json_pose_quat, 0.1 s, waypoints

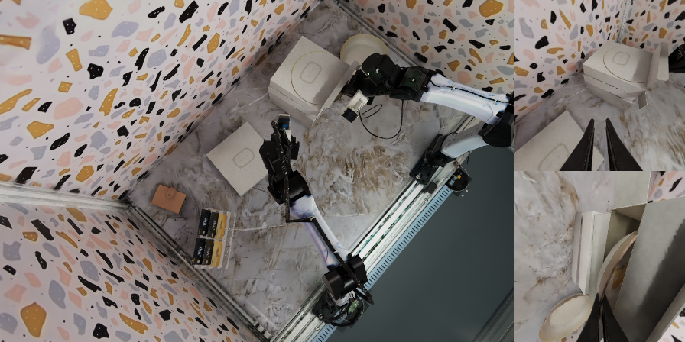R 406 -237 172, 57 12 -82, 79 18 58, 4. L 479 14 225, 45 -74 -50, -84 -54 4, 16. Camera 367 282 1164, 10 -13 -99, -79 -62 0
{"right": {"position": [0.406, -0.237, 0.172], "rotation": [0.191, 0.594, 0.745, 0.236], "gripper": 0.004}, "left": {"position": [0.479, 0.014, 0.225], "rotation": [0.256, 0.766, -0.403, 0.431], "gripper": 0.016}}

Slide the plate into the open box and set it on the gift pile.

{"right": {"position": [0.400, -0.238, 0.164], "rotation": [0.181, 0.596, 0.749, 0.225], "gripper": 0.000}, "left": {"position": [0.486, -0.038, 0.237], "rotation": [0.287, 0.727, -0.425, 0.457]}}
